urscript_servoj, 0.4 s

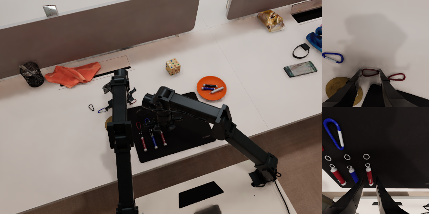R joints 45 149 145 -89 -7 51, 321 52 38, -13 5 -99, -11 -99 -4, 24. L joints -12 150 142 -70 -9 -34, 535 197 15, 21 10 -97, 36 -93 -2, 40. Camera -238 265 1246, 49 -17 -86, -33 -94 0
servoj([0.7925, 2.5922, 2.5282, -1.5572, -0.1184, 0.8923]) # right
rq_move(184) # right
servoj([-0.2065, 2.6102, 2.4767, -1.2254, -0.1619, -0.5933]) # left
rq_move(138) # left

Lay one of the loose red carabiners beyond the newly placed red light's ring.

servoj([0.5623, 2.4127, 2.2687, -1.4697, -0.0741, 1.2952]) # right
rq_move(181) # right
servoj([-0.2578, 2.5203, 2.4356, -1.3132, -0.0756, -0.1395]) # left
rq_move(167) # left
